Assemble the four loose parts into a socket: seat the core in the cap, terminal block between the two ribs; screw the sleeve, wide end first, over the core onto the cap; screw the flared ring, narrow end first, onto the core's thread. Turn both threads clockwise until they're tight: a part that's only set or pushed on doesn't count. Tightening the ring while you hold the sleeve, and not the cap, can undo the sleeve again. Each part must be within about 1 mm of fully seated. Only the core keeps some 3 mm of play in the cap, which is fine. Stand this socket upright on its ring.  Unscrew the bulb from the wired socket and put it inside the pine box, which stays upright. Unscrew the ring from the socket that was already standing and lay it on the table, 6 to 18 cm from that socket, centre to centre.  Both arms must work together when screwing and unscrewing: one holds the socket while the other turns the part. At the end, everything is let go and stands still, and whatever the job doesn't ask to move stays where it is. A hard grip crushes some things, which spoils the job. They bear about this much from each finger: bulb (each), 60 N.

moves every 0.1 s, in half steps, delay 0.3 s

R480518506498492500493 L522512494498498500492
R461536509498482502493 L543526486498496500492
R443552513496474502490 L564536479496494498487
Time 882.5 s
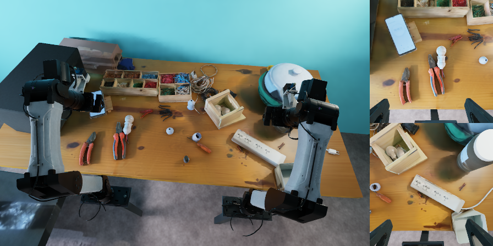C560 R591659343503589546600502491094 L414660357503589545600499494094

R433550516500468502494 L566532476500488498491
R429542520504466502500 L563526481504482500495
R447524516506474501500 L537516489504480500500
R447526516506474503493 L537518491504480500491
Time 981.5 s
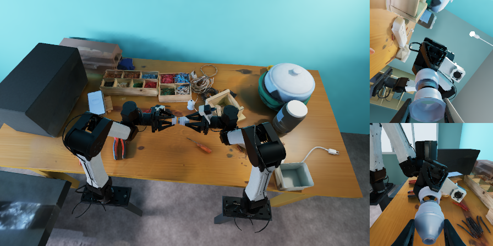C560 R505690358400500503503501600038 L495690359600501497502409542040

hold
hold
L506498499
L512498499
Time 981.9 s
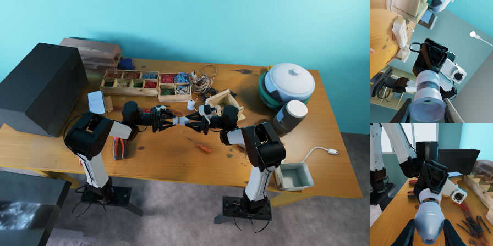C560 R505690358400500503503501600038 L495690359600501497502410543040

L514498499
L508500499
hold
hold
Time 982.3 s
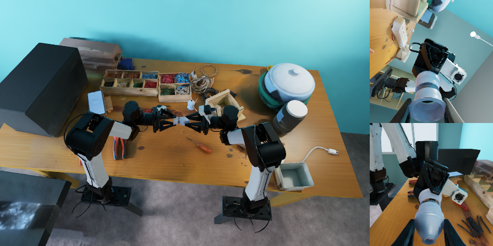C560 R505690358400500503503501600038 L497690359600501496502410543040

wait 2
L500500500520500498500
L504500500536500497500
L506500499550500496500
L510496499560500497500
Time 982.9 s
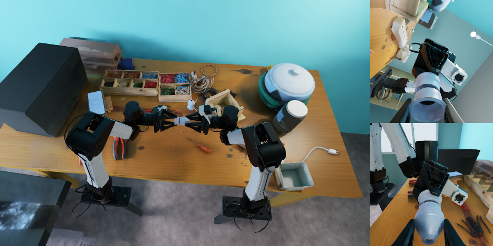C560 R505690358400500504504501600038 L497690359600501497502409542040

L510494501574500496500
L510494501586498495500
L510496501594498496500
L510496499598500496500
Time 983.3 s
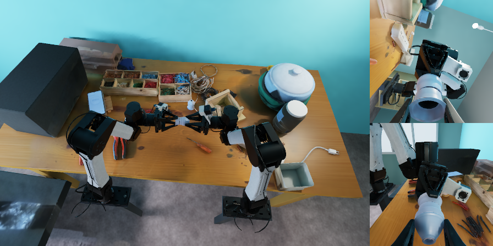C560 R505690358400500504504502600038 L498691359600501496502402519040

R496500498 L512496499602500495500
R496500496 L512496497602500495500
R496500496 L516496497602500495500
R496500496 L516496497604500497500
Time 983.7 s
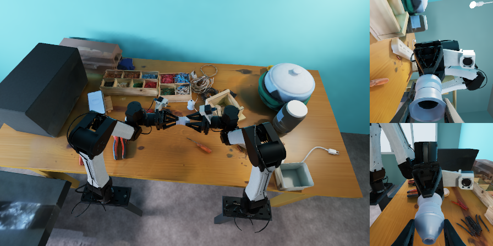C560 R506690359400500504504502600038 L499691359600501497500403475040

R496500496 L518496497604500497500
R494500495 L520496494604500497500
R494500495 L518496495592500496500
R492500495 L520498494582500497500
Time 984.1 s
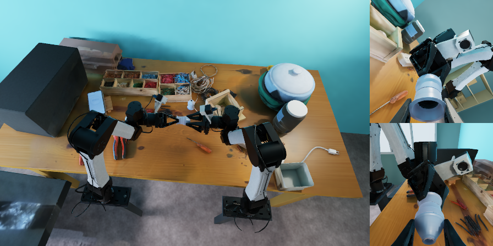C560 R506690359400500505505502600038 L499691360600501498499426433040

R491498493 L517498493574502498500
R491498493 L519498492570502498500
R491498493 L519498492566502498500
R491498493 L519498492566502498500
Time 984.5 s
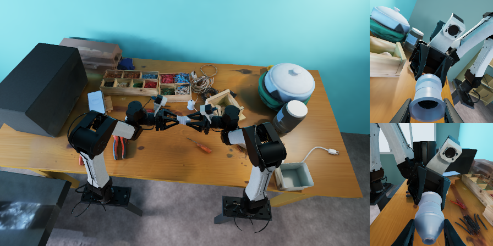C560 R507690359400500506506502600038 L500691360600501498499458409040

R491500491496496500490 L500500500500500500500
R489500491494494501490 L500500500500500500500
R489500491494494501490
R489500491496494500490
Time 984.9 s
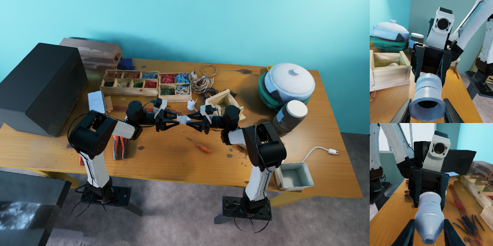C560 R507690360400500506506498600038 L500691360600501499499481402040

R491500491496496500490 L502500498514500499500
R491500493 L502500498528500500500
R491500493 L502500498526500500500
R491502493 L504500498522500500500
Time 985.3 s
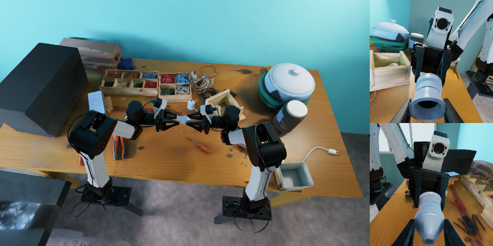C560 R507690360400500506506500600038 L500691360600501498499478402040

R491500493 L504500498514500499500
R491500491496494500490 L504500498510500499500
R493502491496494500490 L504500498508500499500
R491502491496494500490 L504500498508500499500
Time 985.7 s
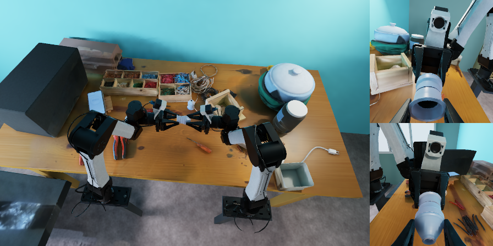C560 R507690360400500506506500600038 L499691360600501499499486401040

R491502491496494500490 L504500498508500499500
R491500491496494500490 L504500498508500499500
R491500491496494500490 L504500498496500500500
R491502491496494500490 L506500498484500501500
R493502491496494500490 L508500497474500500500
R491502491 L510500497464500501500
R491502491 L512500497470500501500
R493502491 L514500497480500500500
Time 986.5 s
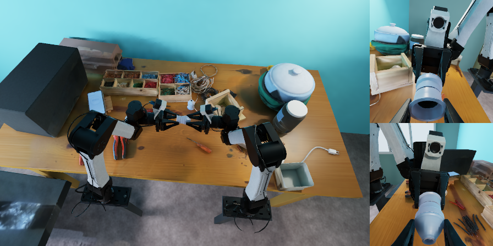C560 R507690360400500506506501600038 L499691360600501499499483401040

R493502491 L514500497488500501500
R493502491 L516500499492500501500
R491502491 L518500498494500501500
R493502491 L518500498
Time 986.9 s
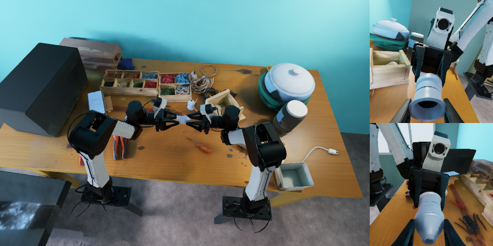C560 R507690360400500506506502600038 L500691360600501499499473404040

R493502491502494500490 L500500500500500500500
R493502491502494500490
R491502491502494500490
R493502491502494500490
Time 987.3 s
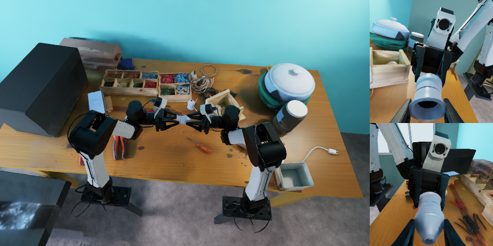C560 R506690360400500506506502600038 L499691360600501498499473404040

R493502491502494500490
R493502491502494500490
R493502491
R493502491
R493502491
R493502491
R493502491
R493502491
R493502491 L502500500516500501500
R493502491 L504500500532500499500
R493502491 L506500499546500498500
R493502491 L508500499554500499500
R493502491 L512500499562500499500
R493502491496494500490 L500500500500500500500
R493502491494494501490 L500500500500500500500
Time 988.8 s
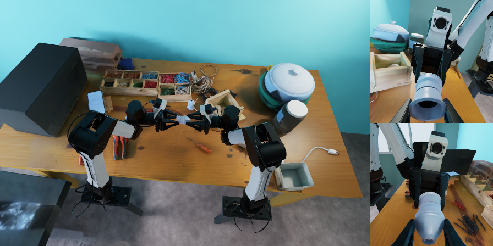C560 R506690360400500506506500600038 L499691360600501498498486401040

R493504491494494501490
R493504491496494500490
R493504491496494500490
R493504491496494500490 L502500500486500501500
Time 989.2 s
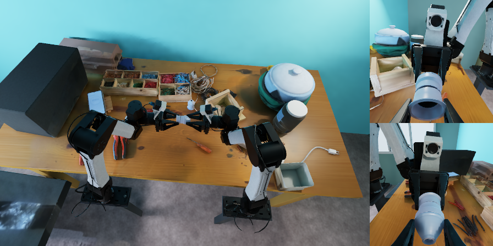C560 R506690360400499506506500600038 L499691360600501498498492400040

R493504491496494500490 L506500499472500500500
R493504491498494500490 L508500499460500501500
R493504491 L512500499454500500500
R495504490 L514500501450500500500
R495504490 L518500500448500500500
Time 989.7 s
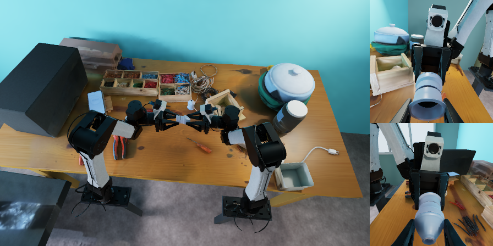C560 R506690360400499506506501600038 L499691360600501498498484401040

R493504491500494500490 L520500500446500503500
R493504491502494500490 L520500500444500503500
R493504489502494500490 L522500498444500503500
R493504489502492500490 L524500498444498501500
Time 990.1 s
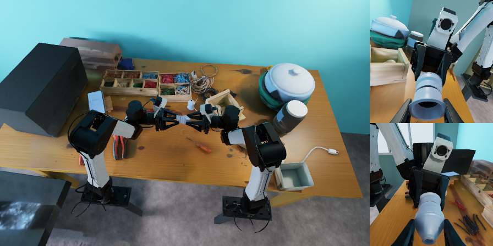C560 R506690360400499507507502600038 L499691360600501498498463407040

R493504487502492500490 L524500498458498502500
R491504487502492500490 L524500498470498501500
R491504487502492500490 L526500498482500500500
R491502487502492500490 L526500498488500501500
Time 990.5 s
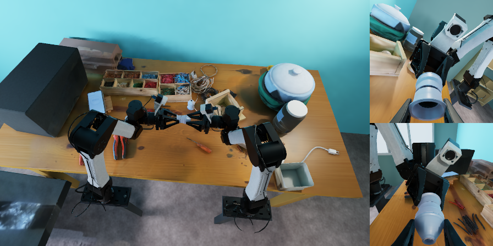C560 R507690360400499507507502600038 L500691361600501498499443418040

R491502487502492500490 L500500500500500500500
R489502485502492500490 L500500500
R489504485502492500490
R491504487502492500490
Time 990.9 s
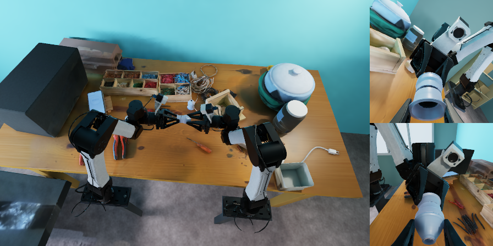C560 R507690361400499508508502600038 L500691361600501498499439420040

R491502487502492500490
R491502487502492500490
R491502487502492500490
R491502487502492500490
R491502487502492500490
R491502487502492500490
R491502487502492500490
R491502487502492500490
R491504487502492500490 L504500500500502502500
R491504487502492500490 L506500499
R491502487502492500490 L510500499498506504500
R491502487502492500490 L512500501499508506500
R491502487502492500490 L514500499499510508500
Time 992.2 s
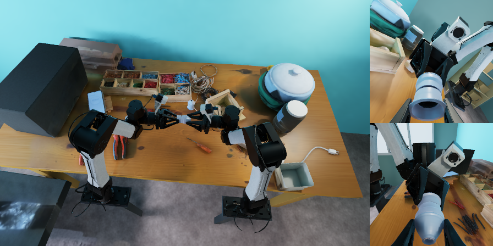C560 R507690360400499507507502600038 L500691361600501497498440420040

R491504485502492500490 L514500499499510508500
R491504485502490500490 L514502495499510506500
R491502483504490500490 L513500493499508506500
R490502481504488500490 L515500491498506504500
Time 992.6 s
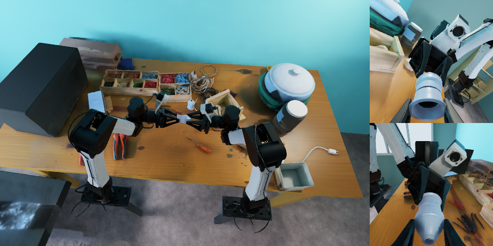C560 R507690361400499509509503600038 L500691362600504492496440420040

R488502481504488500490 L515500491
R488500481504488500490 L515498491
R488500481504488500490 L515498491
R488500481504488500490 L517498491
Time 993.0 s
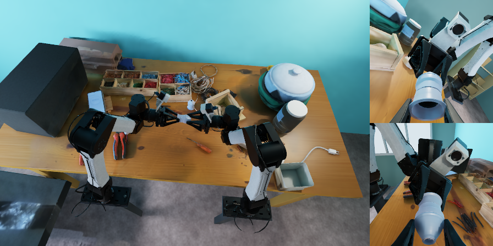C560 R507690361400500509509504600038 L500691362599505489494440420040

R488498481506488499490 L517496491
R488498481506488501490 L500500500500500500500
R488498481506488501490
R488498481506488501490
